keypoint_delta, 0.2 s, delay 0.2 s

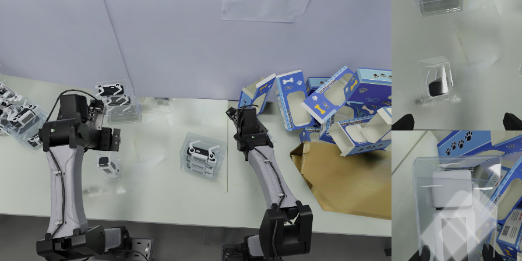R 210 757 499, 32 68 66, 68 -65 34, 54. L -301 660 398, 1 89 46, 100 1 -4, 91. Camera 960, -1 84 55, 100 1 0

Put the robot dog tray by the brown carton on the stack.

R463474464543418561477458524 L500500500504500500496500500
